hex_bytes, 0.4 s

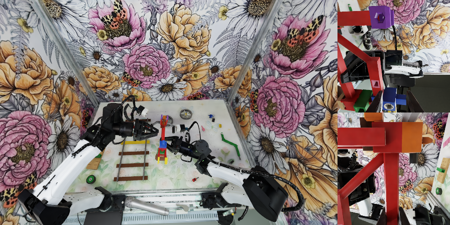R -33 602 321, -94 -16 29, -12 98 15, 14. L -60 508 306, 97 22 -1, 22 -96 -20, 30. Camera 885, 0 77 63, 100 0 0

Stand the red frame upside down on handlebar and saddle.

8027F680C8067FE7EEFFF8087FB80680880D812ABE
